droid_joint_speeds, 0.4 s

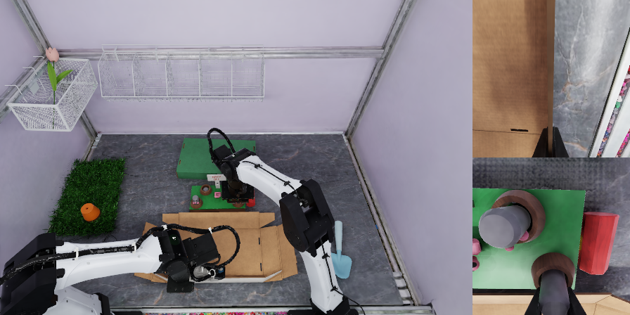R joints 36 121 101 -64 6 34, 360 -68 62, 13 -3 -99, 0 -100 3, 22. L joints -66 86 53 -57 -5 24, 109 88 46, 7 2 -100, -100 0 -7, 2. Camera -128 -54 864, 65 -1 -76, -1 -100 0

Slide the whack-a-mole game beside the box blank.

[0.10, -0.20, -0.31, 0.11, 0.00, 0.11, 1.00, 0.00, 0.00, 0.00, 0.00, 0.00, 0.00, 1.00]
